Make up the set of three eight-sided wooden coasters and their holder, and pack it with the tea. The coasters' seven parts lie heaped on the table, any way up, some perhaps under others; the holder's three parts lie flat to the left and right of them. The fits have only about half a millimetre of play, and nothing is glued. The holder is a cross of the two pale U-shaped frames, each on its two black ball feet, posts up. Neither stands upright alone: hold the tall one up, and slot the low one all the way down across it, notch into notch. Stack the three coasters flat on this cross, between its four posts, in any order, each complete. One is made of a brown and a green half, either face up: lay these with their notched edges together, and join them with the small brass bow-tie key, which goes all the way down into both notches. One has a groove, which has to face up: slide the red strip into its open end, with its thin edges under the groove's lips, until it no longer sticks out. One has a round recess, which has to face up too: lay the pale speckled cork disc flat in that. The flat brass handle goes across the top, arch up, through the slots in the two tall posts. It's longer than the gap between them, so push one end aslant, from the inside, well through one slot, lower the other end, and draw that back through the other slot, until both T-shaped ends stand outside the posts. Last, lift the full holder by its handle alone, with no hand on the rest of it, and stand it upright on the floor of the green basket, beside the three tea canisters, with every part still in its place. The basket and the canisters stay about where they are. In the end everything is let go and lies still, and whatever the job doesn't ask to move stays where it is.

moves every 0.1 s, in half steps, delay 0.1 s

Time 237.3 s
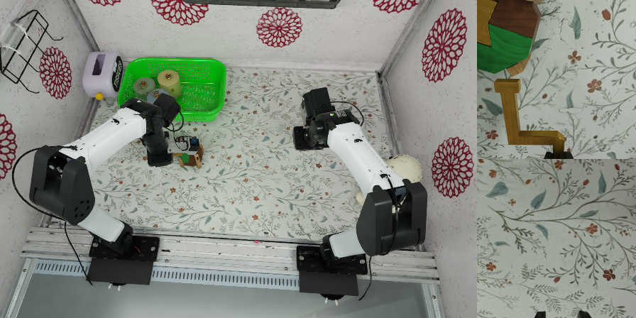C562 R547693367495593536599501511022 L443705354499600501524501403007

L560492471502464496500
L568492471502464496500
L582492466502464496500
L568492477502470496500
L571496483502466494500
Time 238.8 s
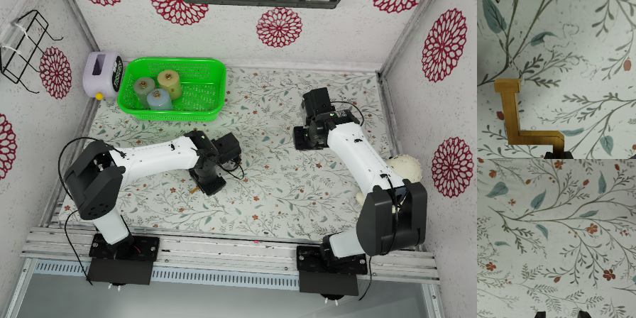C562 R547693367495593536599501511022 L474718337499600501564502423007

L526546500502484496500
L522530502502488496500
L518526501502492496500
L514526501502494496500
L512528501
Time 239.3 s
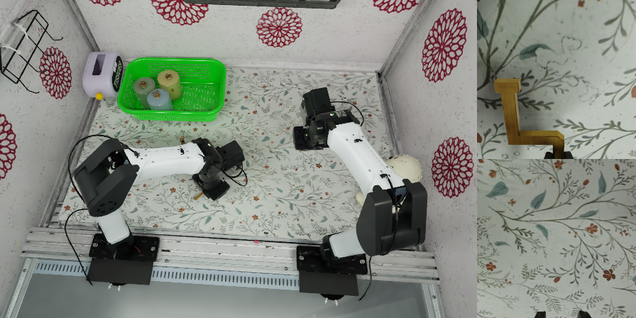C562 R547693367495593536599501511022 L476723336500600502569501427007

L510524501
L510522499
L508522499
L506524498500500500500
L506526498
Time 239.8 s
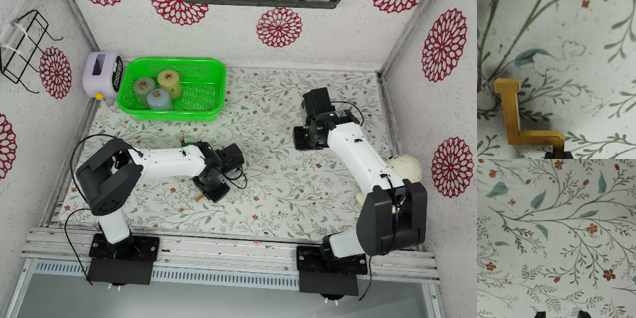C562 R547693367495593536599501511022 L476727336500600502569501428007

L506520500
L506514500
L508510499
L506508500
L506508500
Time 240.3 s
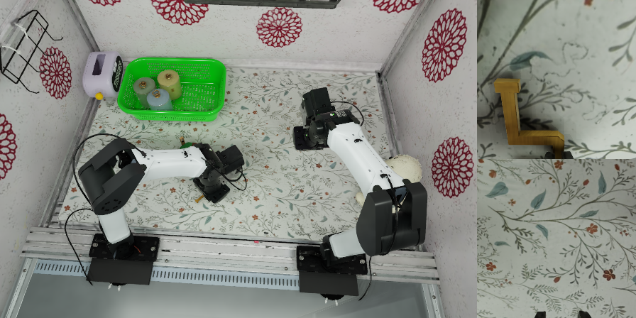C562 R547693367495593536599501511022 L477728336500600502569501428007

L504508500
L502506500
hold
hold
hold
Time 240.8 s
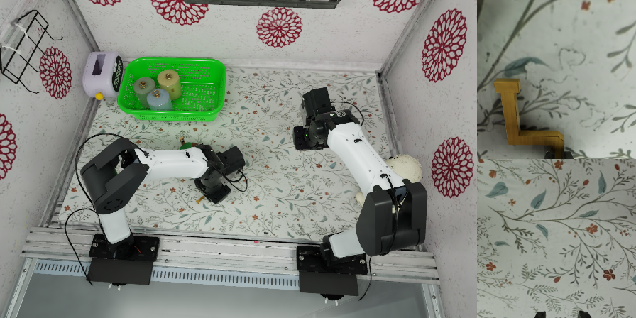C562 R547693367495593536599501511022 L477729336500600502569501428007

L500500500500500502519
L500500500500500502519
L500500500500500500513
hold
hold
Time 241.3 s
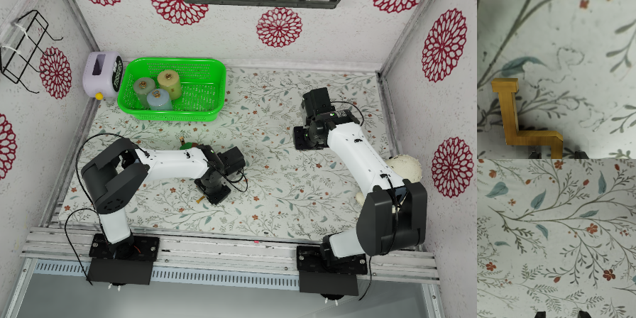C562 R547693367495593536599501511022 L477729336500600502569501428024

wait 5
L500468502500516500500
L498440502500534502500
L500434502500546500533
L502440502502552498533
L496458498502550498517
L494472498500546500500
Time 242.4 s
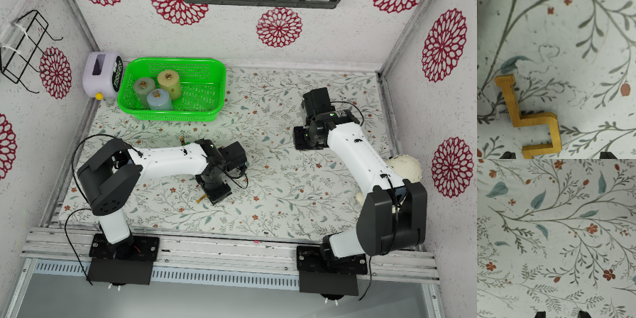C562 R547693367495593536599501511022 L477723336500600501552501415057

L496474500500544500500
L500472502502542498500
L502472506502544496500
L502472506502544496500
L504472506504548496500
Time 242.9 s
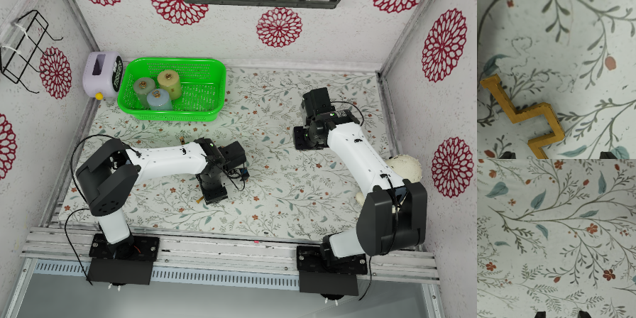C562 R547693367495593536599501511022 L476722336498600500530500405057

L505472508504548494500
L505472508504552494500
L503472508504554494500
L503472508504556496500
L503470508502556496500
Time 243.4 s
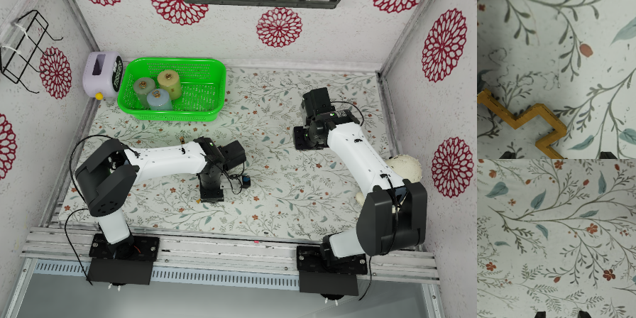C562 R547693367495593536599501511022 L476721337499600500501500400057

L503470508502556496500
L503472508502556496500
L501474508502558496500
L501474508502558496500
L501474508504558494500
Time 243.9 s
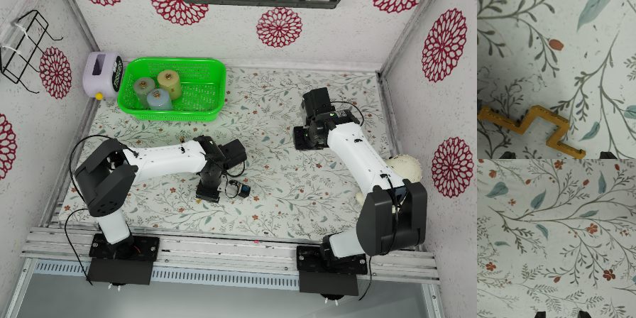C562 R547693367495593536599501511022 L477720338498600499469498405057

L501474508504556494500
L501472508502556494500
L499474508502556496500
L499474508502556496500
L500474506502554496500
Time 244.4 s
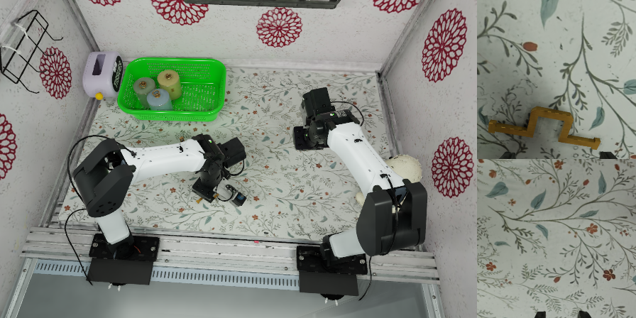C562 R547693367495593536599501511022 L477719339499600499440498420057

L500476506502538496500
L500476506502524496500
L500478506502514496500
L500478506502508496500
L500478506502504496500
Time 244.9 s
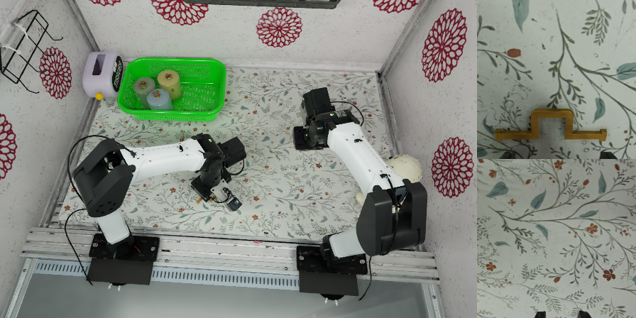C562 R547693367495593536599501511022 L477718339499600498428498430057

L500478506
L502480504
L500488502
L500496498
hold
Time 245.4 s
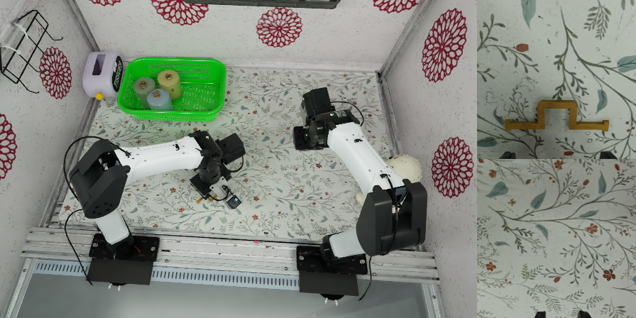C562 R547693367495593536599501511022 L478715340501600500428500431057

hold
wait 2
L498510504513498511500
L493518511526498522500
L493528513536496531500
L493538511541496539500
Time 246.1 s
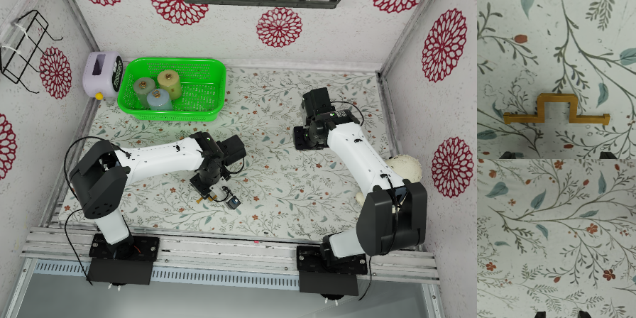C562 R547693367495593536599501511022 L477715341495600508427502432057

L495548510541494539500
L497548512539494535500
L499532512530494524500
L501528514523494514500
L501526512515494507500
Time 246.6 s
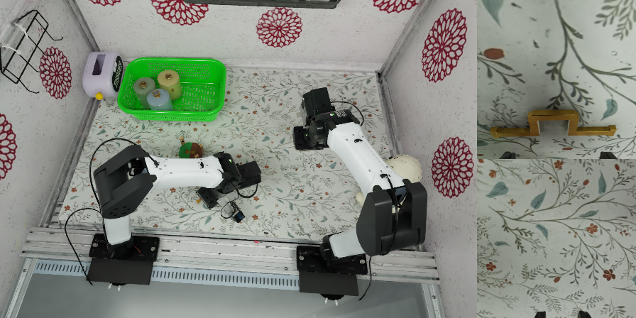C562 R547693367495593536599501511022 L477721340477594525427500432057

L501530510510496505500
L500528506508498505500
L496530502506498506500
L494532498505498508500
L490538497503498508500
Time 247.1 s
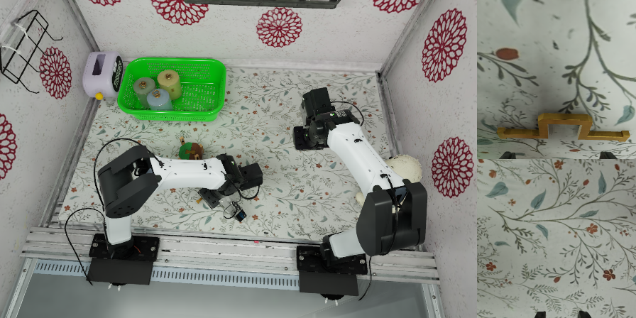C562 R547693367495593536599501511022 L478723342477593528428503431057

L488542495501500510500
L488536495501500508500
L490528497503500508500
L492524497503500508500
L492522497503500508500
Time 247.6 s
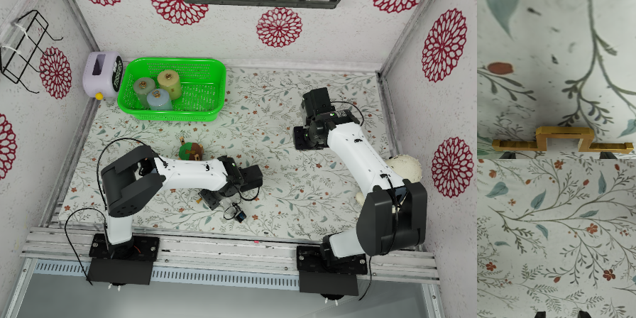C562 R547693367495593536599501511022 L477725342476593528428502431057

L490522495503500508500
L490522495503500508500
L492518497502500506500
L494512498
L498504500
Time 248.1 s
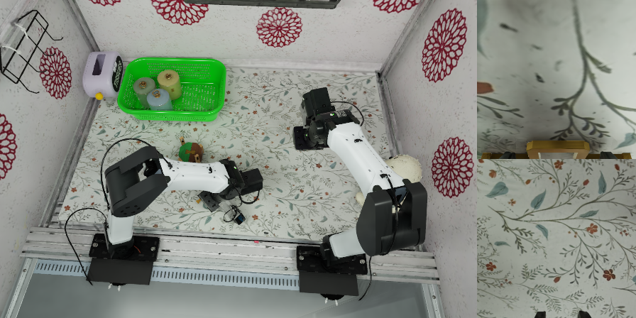C562 R547693367495593536599501511022 L476728341473592529428500431057

hold
hold
hold
L500500500498500500491
L498500500498500500491
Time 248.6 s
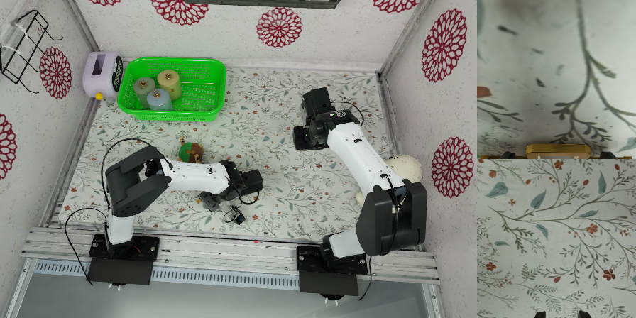C562 R547693367495593536599501511022 L476728341473592529428501431053

L500498500498500500482
L500500500498500500482
L500500500498500500482
L500500500498500500482
L500498498498500500491
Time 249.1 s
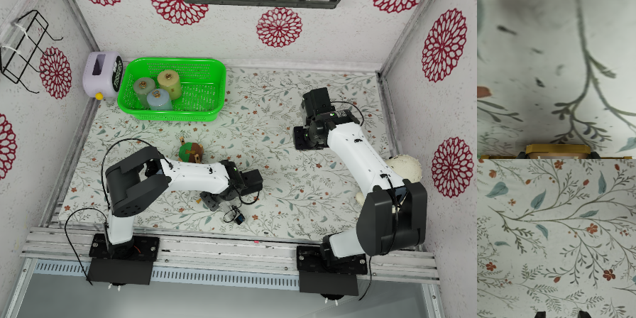C562 R547693367495593536599501511022 L476728341473592529428501431038

L500498498498500500491
L500498498500500500491
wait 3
L504472500498500498490
L508444499494498494490
L523440510491496483490
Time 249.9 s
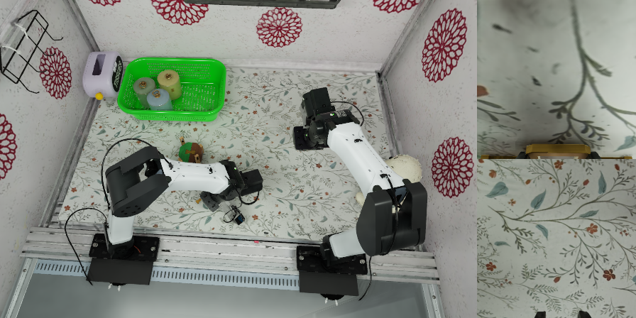C562 R547693367495593536599501511022 L476727341472592528428499430038

L536444519488492469490
L540458531485488459490
L545470537482486453490
L557478540482486447490
L569476543484486443490
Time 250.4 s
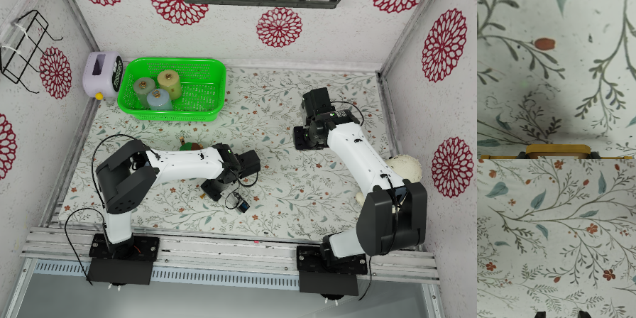C562 R547693367495593536599501511022 L480723345486598515436503423038

L578472544485486439490
L582468548485486437490
L582468548485486435490
L582468550485486435490
L582468550485486435490
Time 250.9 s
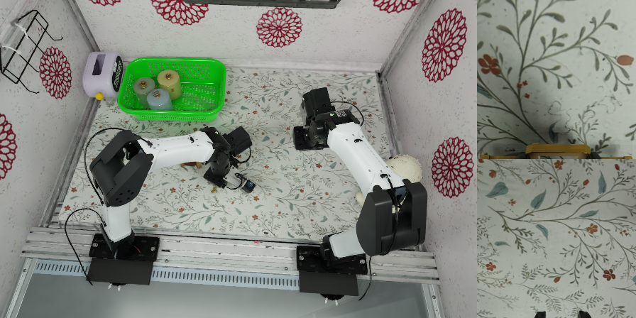C562 R547693367495593536599501511022 L488723353514599503448509415038

L582468550485486435490
L582472550485486435490
L582474552483484437490
L580476552483484437490
L578474552481484437490
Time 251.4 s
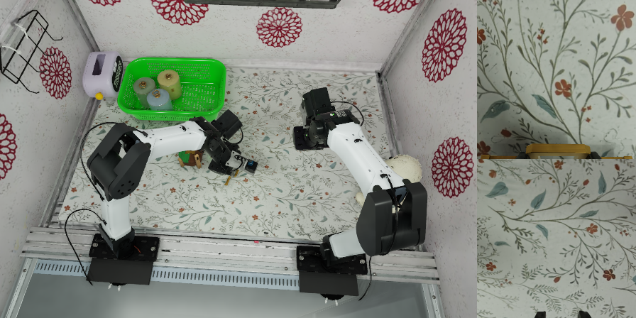C562 R547693367495593536599501511022 L497722360543590495462512408038

L578470554483484435490
L576466554483484435490
L572466553483484435490
L568466551483484437490
L564468547481484437490
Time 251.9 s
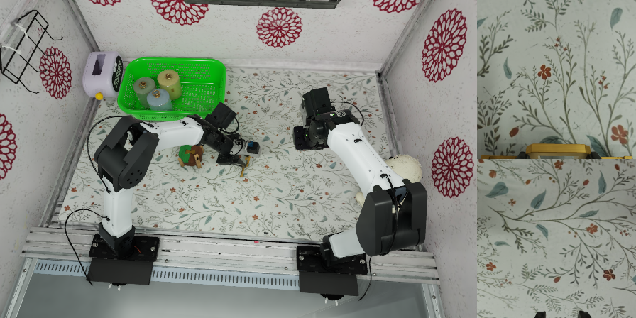C562 R547693367495593536599501511022 L507722368568572492478510403038

L562468548481484437490
L558468548483486439490
L556468548488486441490
L543464537495492454490
L532472528497496462490
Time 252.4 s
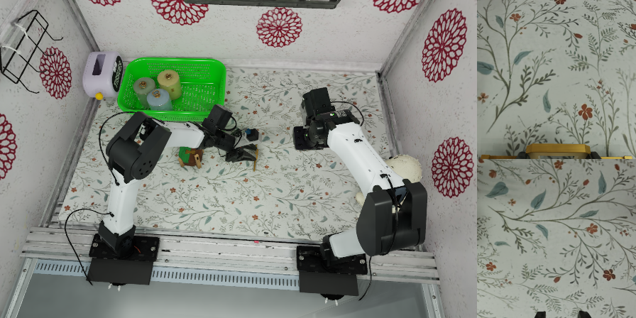C562 R547693367495593536599501511022 L515724375585552494493500400038

L524476522502498470490
L517482519502498474490
L511490513503500482490
L509492509505502484490
L507492510507502485490
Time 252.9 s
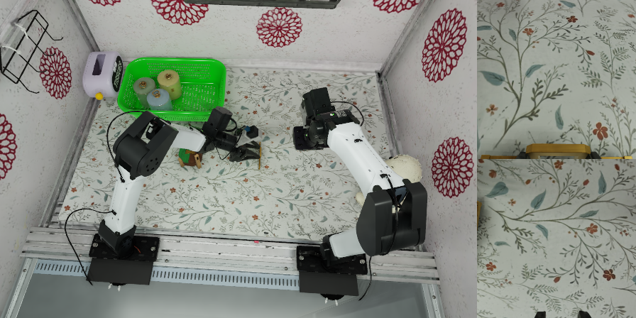C562 R547693367495593536599501511022 L518725376589545494495497400038

L505496510507502487490
L505498508507502487490
L502502506505502490490
L500502506503502490490
L500500504503502492490
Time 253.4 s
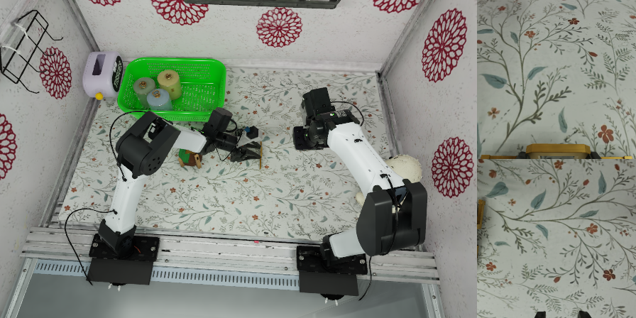C562 R547693367495593536599501511022 L519726377590543495494499400038

L498500504502502494490
L498500502502500494490
L498500502502500494490
L498500502502500494490
hold
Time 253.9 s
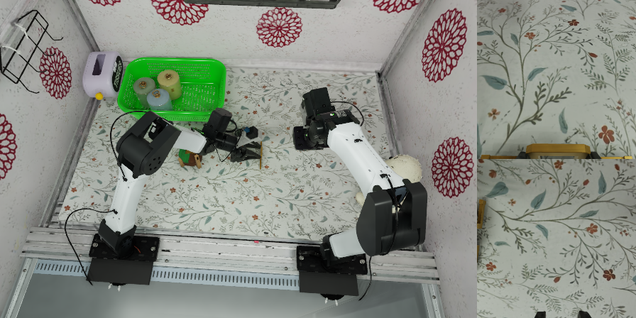C562 R547693367495593536599501511022 L519726377591541495494500400038

hold
hold
hold
hold
hold
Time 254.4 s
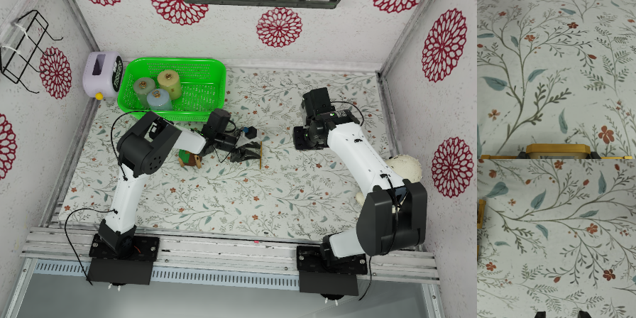C562 R547693367495593536599501511022 L519726377592540494494500400038

L500500502502500500518
L500500502502500500518
L500500502502500500513
hold
L502496502
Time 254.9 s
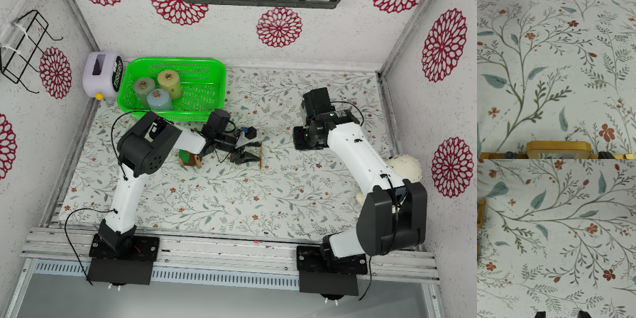C562 R547693367495593536599501511022 L518726377591540495494500400055

L502496502
L502496502
L502496502
L502496502
L502496502
L502496502
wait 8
L482492499496500502500
L462486499494500504500
R503496508506504500500 L458458501492496507500
R503492518510506499500 L462424499494494504500
R503492518510506499500 L479420494
R477510518516508501512 L471436488492492507500
R453528516520512500512 L453468485483484513500
